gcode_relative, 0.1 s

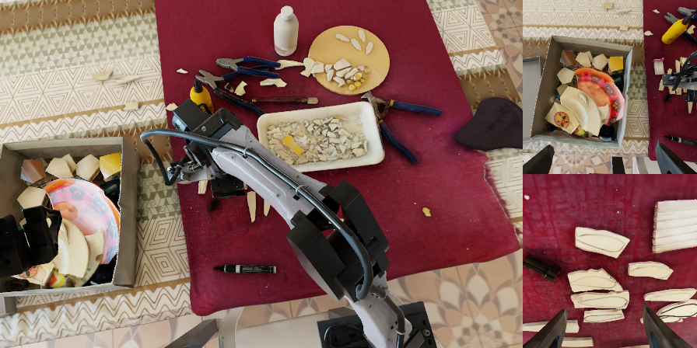R 380 18 30, 4 2 -100, 100 -3 4, 71. L 273 281 315, 50 3 -87, 2 -100 -2, 92. Camera 153 -22 743, 30 -4 -95, -17 -98 -1

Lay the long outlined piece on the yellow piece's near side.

T1 G91 G1 X1.4 Y-1.6 Z-2.1 A0.0 B0.2 C-0.5 S71.5
